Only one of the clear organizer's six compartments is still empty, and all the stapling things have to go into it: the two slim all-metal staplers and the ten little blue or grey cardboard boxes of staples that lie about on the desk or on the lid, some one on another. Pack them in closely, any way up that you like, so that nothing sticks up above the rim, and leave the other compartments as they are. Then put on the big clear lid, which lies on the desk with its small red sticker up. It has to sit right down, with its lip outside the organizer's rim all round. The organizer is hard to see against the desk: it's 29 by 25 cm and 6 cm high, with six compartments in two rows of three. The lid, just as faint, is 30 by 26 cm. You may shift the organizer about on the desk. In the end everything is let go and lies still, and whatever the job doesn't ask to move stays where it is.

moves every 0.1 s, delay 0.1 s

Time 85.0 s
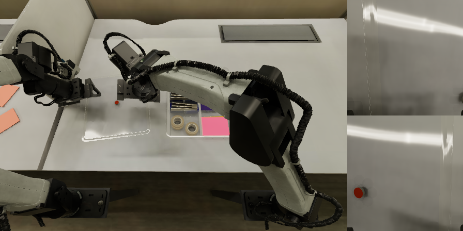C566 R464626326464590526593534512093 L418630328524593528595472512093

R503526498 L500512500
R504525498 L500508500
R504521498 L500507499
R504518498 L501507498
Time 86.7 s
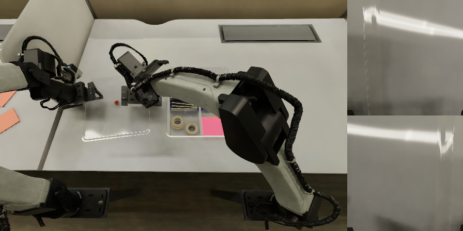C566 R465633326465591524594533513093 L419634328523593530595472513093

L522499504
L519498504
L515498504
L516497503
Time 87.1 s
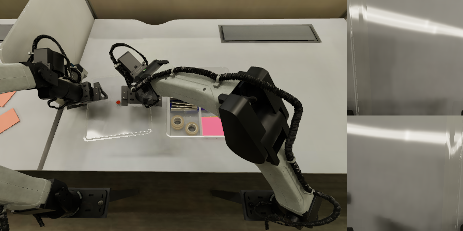C566 R465633326465591524594533513094 L422634329520593529596475514094

L518497502500501497500
R497499499 L518496502500502496500
R493500498 L519496501501503495500
R490498497 L520495502501503494500
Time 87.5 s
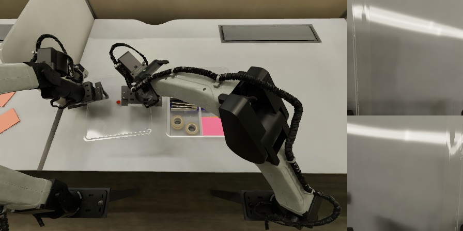C566 R465633326465591524594533513094 L422635329517594529596478516094

R487497497 L521495502501504494500
R486494498 L519496501501503494500
R484492498 L518496501501503494500
R486478498500499503500 L519486501501503494500
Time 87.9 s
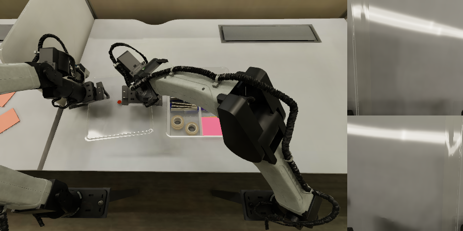C566 R466634327468592524595530512094 L423635329517594529596478516094

R488464499500499504500 L520476501501503495500
R492455498501499505500 L523467500501503495500
R494450498502499506500 L525458501501503495500
R502448494501498505500 L529447499502502495500
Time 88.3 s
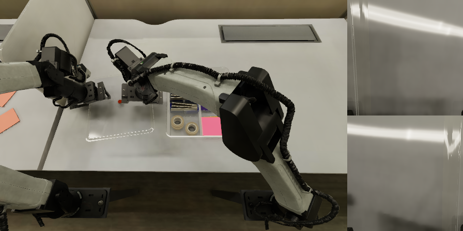C566 R469631326472594521596526511094 L426633328517595526596478516094

R508439491500498504500 L531440497501502495500
R511423493503497507500 L535437493500500495500
R512413496505497510500 L537436490499499495500
R513417500507497513500 L543444491500499496500
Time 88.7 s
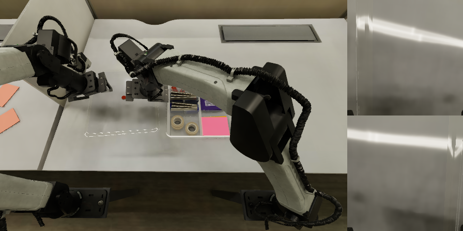C566 R476621325475595520597524509094 L433618329517595528596478516094

R513427501509498515500 L548451493501500495500
R518445496507497513500 L553466495501501495500
R520456494506497512500 L555476497500501495500
R523462495507496513500 L559478500502501495500
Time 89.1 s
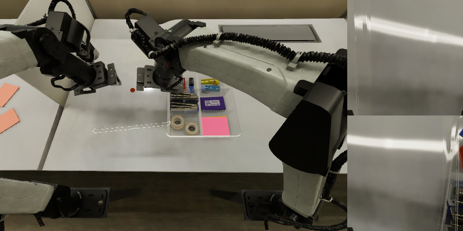C566 R489611325474594522596525507094 L446611328517595527597479515094

R526464496508496513500 L563479504504501494500
R532467496508496513500 L569483504503500494500
R535468498508495513500 L572486504503500494500
R539469497508495512500 L573489499501500496500
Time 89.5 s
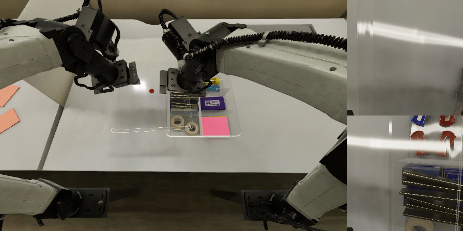C566 R507611321474594521596526505094 L465609327518594528597478512094

R540470497508495511500 L571491493499501497500
R537471495508495510500 L566490494499501497500
R533473495507495510500 L563490496500501497500
R528476496507495509500 L557489498501501496500
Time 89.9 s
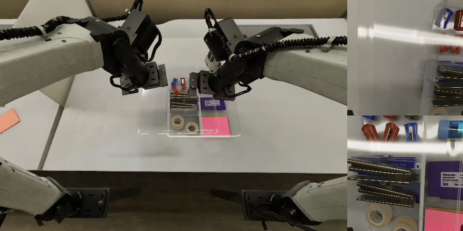C566 R528610318473594521596527502094 L485609325518595526597479509094

R525480496506495509500 L554490498501501496500
R517482497506495508500 L547490497501501496500
R512482499506495508500 L542490498502501496500
R503481500506496508500 L533489499502501495500
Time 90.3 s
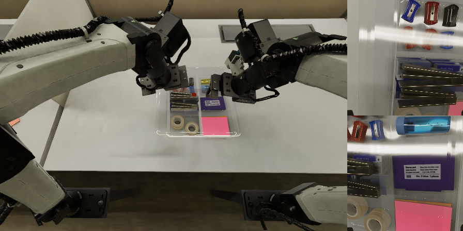C566 R540610316473594521596527500094 L498610325518595526598480508094

R498481501506496508500 L527488499502502495500
R491480501506496508500 L521488500502502495500
R488479501506496508500 L517488500502502495500
R486479502506496508500 L516488500502502495500
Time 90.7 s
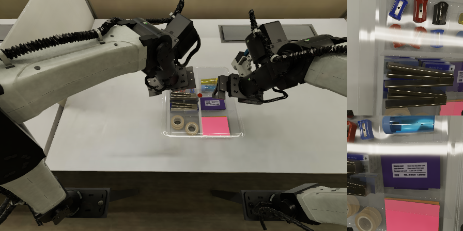C566 R543611316473594521596528500094 L501610325518595526598479507094

R486479502506496508500 L516488500502502495500
R486479502506496508500 L515488500502502495500
R486479502506496508500 L516488500502502496500
R486481502506497507500 L515489500501502495500
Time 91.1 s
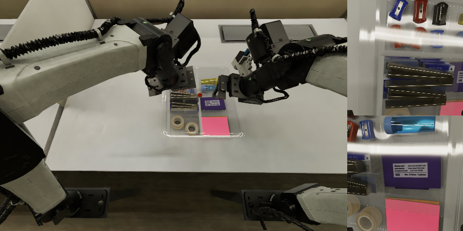C566 R543609316472593523596529501094 L501609325518595527598480508094

R487486502504497506500 L515491499501502495500
R487492502502497506500 L515495498500502495500
R487494502501497505500 L515496498500502495500
R487495502501497505500 L515496498500502495500
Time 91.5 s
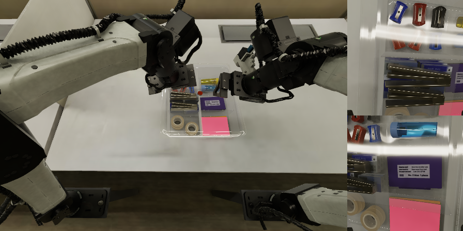C566 R543607316471592525596529502094 L501608325517595527598480508094

R487495502501497505500 L515496498500502494500
R487495502501497505500 L515496498500502494500
R486506512506496500500 L522499508507501485500
R485517522512494496500 L528502518514499476500
R485516519513495495500 L523511512513499477500
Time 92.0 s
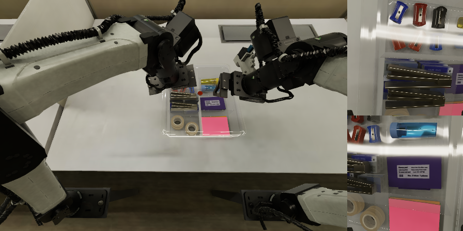C566 R543608317472592528596528504094 L501614325518594528597479509094

R484511513512497495500 L518503506512501479500
R487512508507499496500 L517487508512503480500
R487514507505499497500 L514487507510505484500
R488508515504500500500 L515493513505506488500
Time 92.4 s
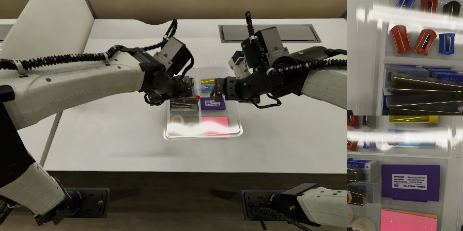C566 R542612318477592533597521508094 L500620325524591534596472509094

R489503523504502501500 L514498518502506491500
R491503524502501501500 L517496523502506491500
R494502523500500501500 L520495525502506491500
R499499514 L525494516502506491500
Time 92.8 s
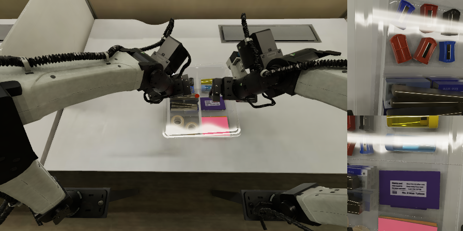C566 R542614321478592533598520507094 L501623329524591533596472508094

R503497504500498503500 L530490508503505492500
R501496505503498505500 L530490503503504493500
R499495508506498507500 L530490500503504494500
R496500506506498509500 L526492498503504497500
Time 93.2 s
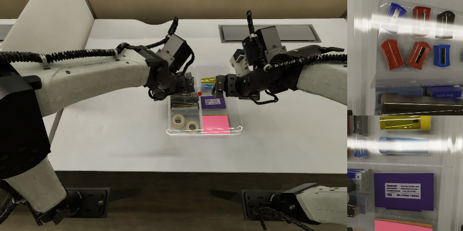C566 R546614323478591534598521505094 L505623330525591534596471506094

R491505505505497512500 L521494498502503500500
R490516501501498513500 L518495498502504502500
R490523498499499513500 L517495497502505504500
R489517499499499510500 L517494497502505501500
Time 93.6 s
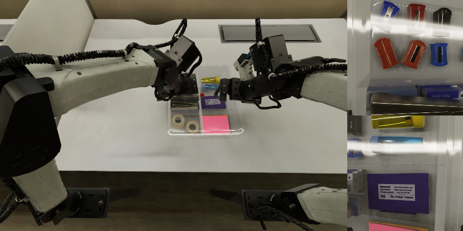C566 R547619322472589535596529505094 L506624330519592534597478505094

R489510500499499507500 L517493498502505498500
R488506500498498505500 L517492499502504496500
R488506499498498505500 L517492499502504495500
R489506499498498505500 L517493499502504495500
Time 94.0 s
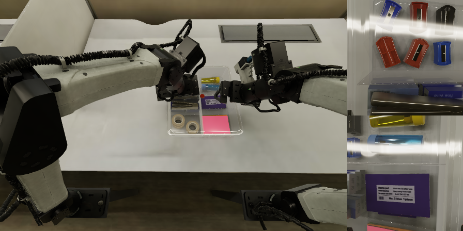C566 R547620322470588536595530505094 L506623329516593534598481505094

R489506499498498505500 L517493499502504495500
R489506499498498505500 L517493499502504495500
R489506499498498505500 L517493499502504495500
R496505499498498505500 L511495500502504494500
R503504498497498505500 L506497500502505494500
R509497494495498503500 L499498500502505494500
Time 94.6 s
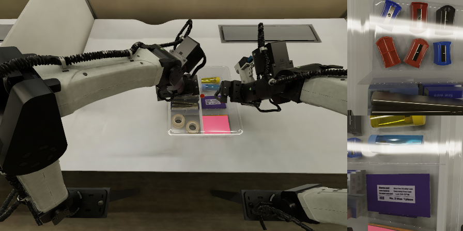C566 R548620322468588536594533505094 L506624330516593534598481505094

R514491489493499500500 L492499499501504495500
R519480481488501492500 L486488495499504497500
R524469474483503484500 L480479492496503500500
R525459476481504478500 L474466482489504505500
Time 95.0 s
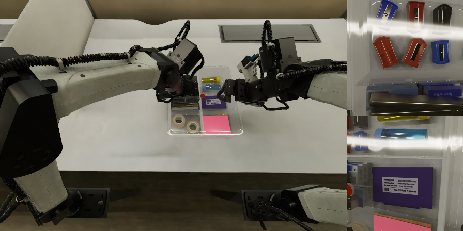C566 R548614320465589530593535506094 L506624329520592534598478501094

R527459475479504472500 L467455475484504511500
R520471483483504476500 L469445481485503511500
R513487490487503482500 L469447484486502512500
R515508489487504485500 L473465490489501510500
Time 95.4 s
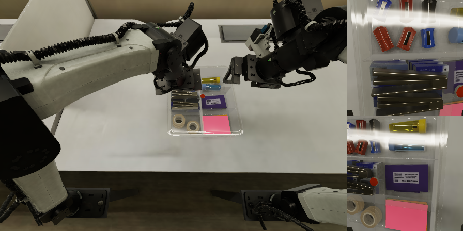C566 R549595322475593528597525505094 L507607326520594526598480499094

R517516488488505487500 L478483497492500508500
R516515490490505488500 L477506496491500509500
R515512493492505489500 L476515496491500509500
R514511494493504490500 L476514496493500508500
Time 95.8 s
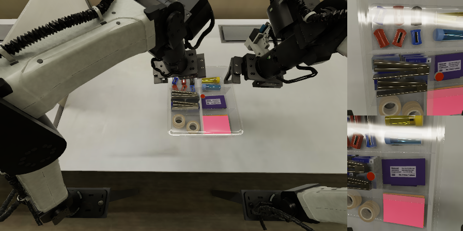C566 R550596320477594524597522504094 L507600326518595524598481499094

R514511495493504490500 L478508498495500507500
R512510495494504491500 L479507499496500506500
R510506496496503493500 L479507499496499506500
R507502497498502495500 L482506500496499505500
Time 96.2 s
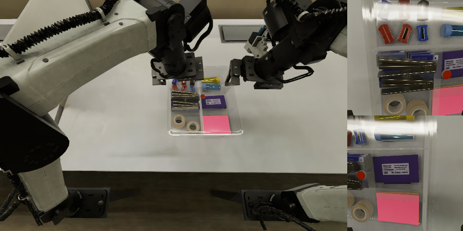C566 R552599319484597519599517501094 L504601326516596522599484499094

R505500499 L488505499497500504500
R502500501 L494504497498500503500
L498503498
L500502499
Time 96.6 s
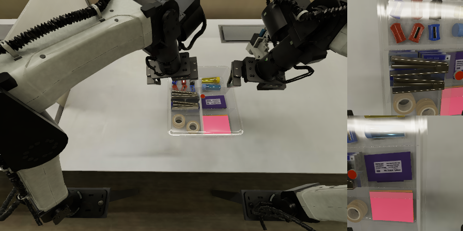C566 R553599319487597519599513499094 L501602326514597520599486500094

L501502499
L501502500
hold
hold
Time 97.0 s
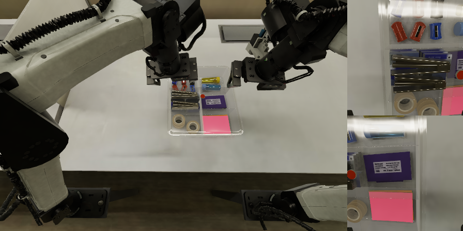C566 R553599319487597519599513499094 L501602326513597519599486500094

hold
hold
hold
hold
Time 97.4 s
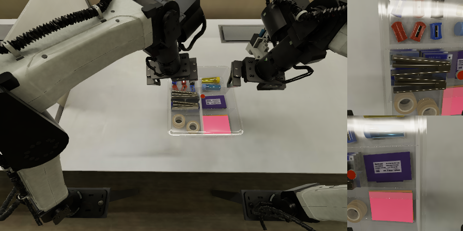C566 R553599319487597519599513499094 L501602326513597519599487500094

hold
hold
hold
hold
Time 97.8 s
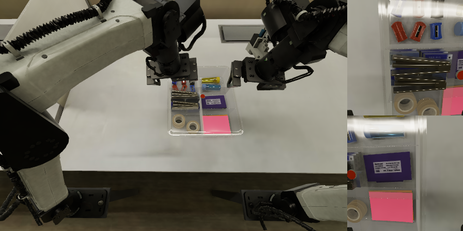C566 R553599319487597519599513499094 L501602326513597519599487500094

done
